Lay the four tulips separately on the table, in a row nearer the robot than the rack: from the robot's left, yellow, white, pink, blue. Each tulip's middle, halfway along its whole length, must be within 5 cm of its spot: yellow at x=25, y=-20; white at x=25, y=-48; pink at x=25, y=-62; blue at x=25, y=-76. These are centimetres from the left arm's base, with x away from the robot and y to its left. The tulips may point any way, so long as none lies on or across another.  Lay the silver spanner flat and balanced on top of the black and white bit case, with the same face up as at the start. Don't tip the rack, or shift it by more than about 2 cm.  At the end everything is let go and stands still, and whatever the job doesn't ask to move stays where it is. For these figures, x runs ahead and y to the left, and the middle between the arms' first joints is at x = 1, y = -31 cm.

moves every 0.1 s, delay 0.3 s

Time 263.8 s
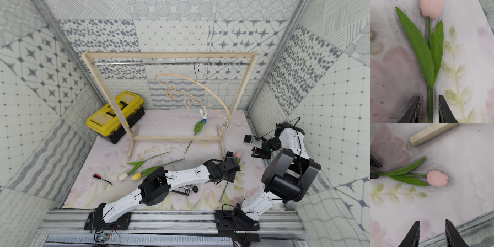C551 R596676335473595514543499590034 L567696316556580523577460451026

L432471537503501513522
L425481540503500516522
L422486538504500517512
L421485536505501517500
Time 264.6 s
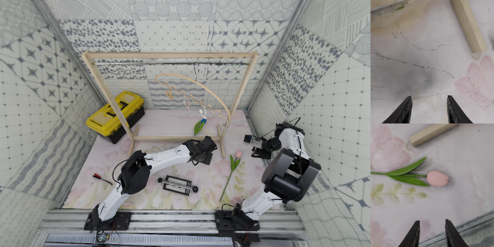C551 R596676335473595514543499590034 L528690339532591527588482455048

L455481520506501509500
L469482512504502507500
L484482505503503504500
L490482501503503502500
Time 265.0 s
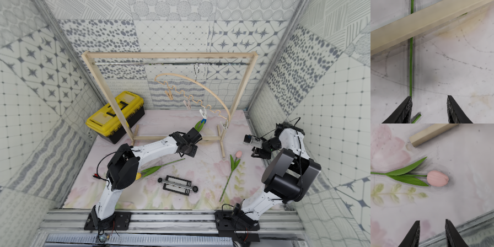C551 R596676335473595514543499590034 L508689349520593531590495457048

L494482498502502501500
L495482499
L496480500
L496480500
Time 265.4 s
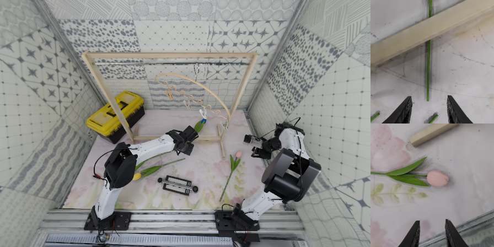C551 R596676335473595514543499590034 L505690350518593532590498456048

L497482500
L498486501
L499494501
hold
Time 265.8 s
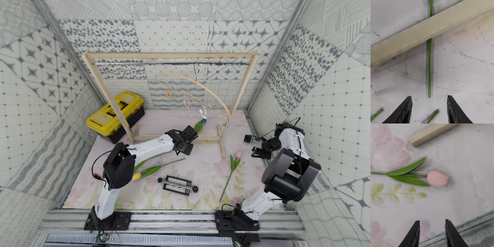C551 R596676335473595514543499590034 L504687350518593533589499455048

hold
hold
L501501501
L501501501
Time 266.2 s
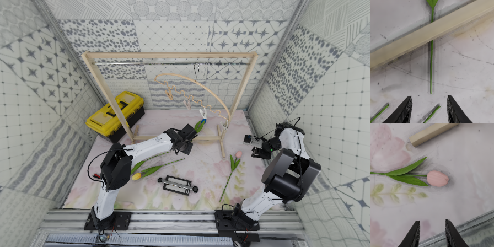C551 R596676335473595514543499590034 L504685350518593533589499455048

L501500501
L501500501
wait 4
L500517501
L499532501
L499543500
L497551498
L499548500
L500544500
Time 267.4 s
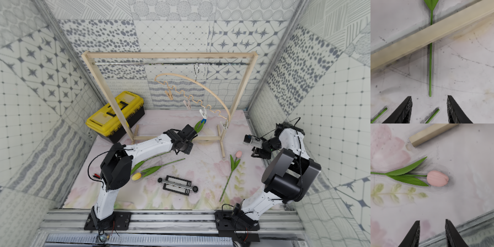C551 R596676335473595514543499590034 L504688351519592534589498455048

L500532500
L499523499
L498518498
L497517497
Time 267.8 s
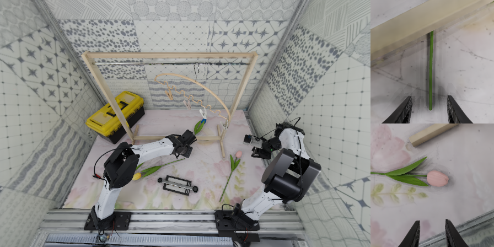C551 R596676335473595514543499590034 L504698351519592534589499455048

L495518495498501502500
L495519495498501503500
L495517495498501503460
L495514496498500502460
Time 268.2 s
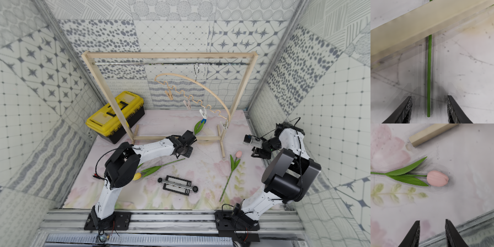C551 R596676335473595514543499590034 L505698352520591535589498455048

L496514494497500502472
L494514493496500503494
L493514492496500504500
L493514492496500504500
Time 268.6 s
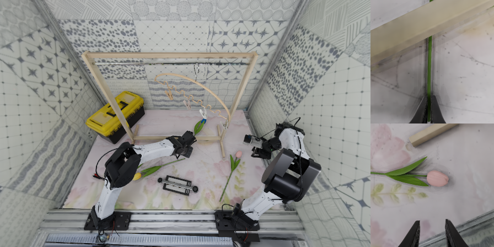C551 R596676335473595514543499590034 L506698352521590537589497455003

L493514492496500504500
L493500492496500504498
L493487492496500504498
L493490493496500504498
L494492494497500503498
L486492499498498502498
L477492503498495502498
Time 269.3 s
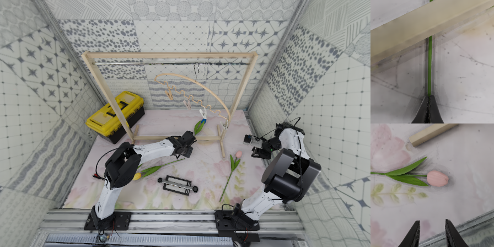C551 R596676335473595514543499590034 L505698352520591536589498455003

L470489505498493502498
L464486507498491502498
L458486509498489502498
L454486510498488501498
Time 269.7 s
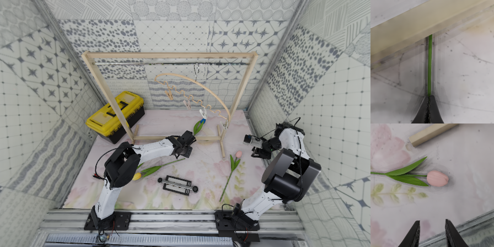C551 R596676335473595514543499590034 L503698353519591536590498457003

L453487511499487501498
L454488511500486501498
L456490512500486500498
L456493512500486500498
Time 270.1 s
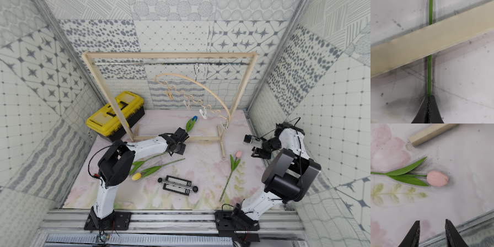C551 R596676335473595514543499590034 L490698357515592536594498465003

L459493511500487500498
L462493509500488501498
L473496504500491502498
L483499500500494502498
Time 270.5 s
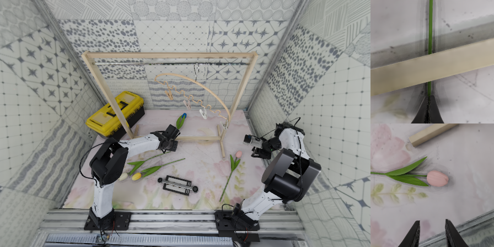C551 R596676335473595514543499590034 L478698362512592537597497477003

L489500497499496502498
L489501496499496502498
L489502495498496503532
L489501495498496503532
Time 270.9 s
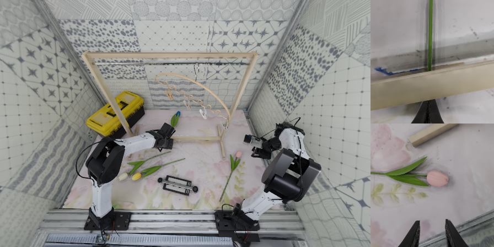C551 R596676335473595514543499590034 L474698364510592539598497481003

L489501495498496503521
L489501495498497503500
L489501495498497503500
L489501495498497503500
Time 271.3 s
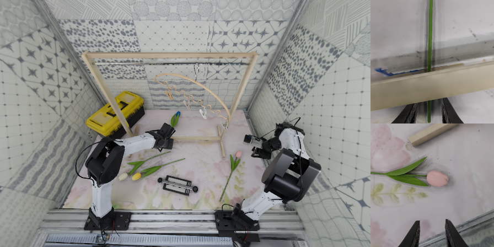C551 R596676335473595514543499590034 L474698364511591540598496481034

L489501495498497503500
L489501495498497503500
L489501495498497503500
L489501495498497503500
L489501495498497503500
L489501495498497503500
L489501495498497503500
L489501495498497503500
L489501495498497503500
L489501495498497503500
L489501495498497503500
L489501495498497503500
L489501495498497503500
L492486491497497503500
L495472487497497503500
L496457483497497503500
L500442483
L505435492504499499514
L511432502508500496514
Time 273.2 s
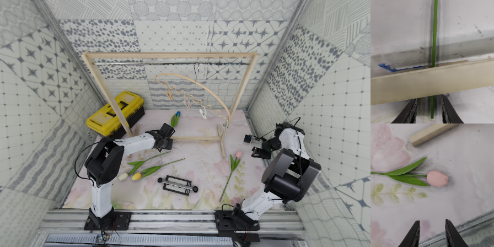C551 R596676335473595514543499590034 L471698361506594535599500484034

L513442521511500494508
L513454536512500494500
L516465554514501494500
L517477567515503495500
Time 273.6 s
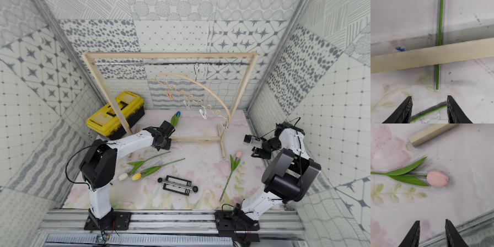C551 R596676335473595514543499590034 L471688358503594533599502484047

L518489573513504497500
L520492575513505497500
L522486567512506496500
L519491554509506496500
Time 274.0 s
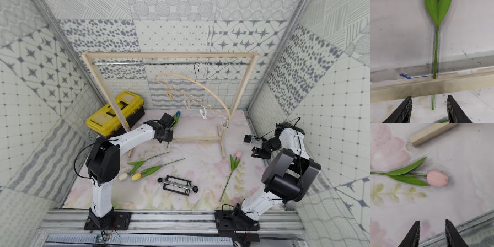C551 R596676335473595514543499590034 L474687374505592540599501484048

L516486536507505496500
L515478525507505496500
L513473515506504496500
L512473511506504495500
